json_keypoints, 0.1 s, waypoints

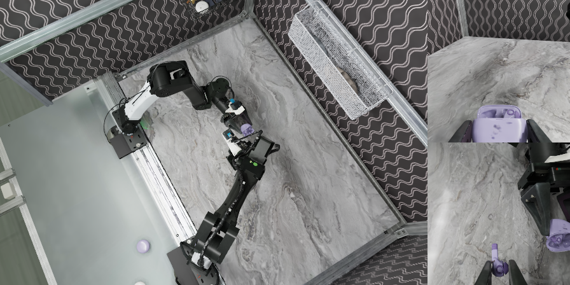R 309 -9 138, 1 67 -74, 99 9 10, 15. L 404 53 81, 20 -97 -10, -98 -20 3, 49. Camera 84 -261 1238, 15 26 -95, 87 -50 0
{"right": {"points": [307.8, -89.5, 227.2, 291.7, -11.1, 136.1, 326.4, -7.8, 139.6]}, "left": {"points": [380.5, 170.1, 92.5, 370.6, 46.1, 81.5, 438.3, 60.1, 79.7]}}

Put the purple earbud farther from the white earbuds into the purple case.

{"right": {"points": [329.3, -93.9, 225.5, 301.4, -13.0, 140.0, 331.5, -6.8, 141.5]}, "left": {"points": [380.5, 169.8, 93.0, 391.4, 50.2, 81.5, 416.8, 55.3, 81.1]}}
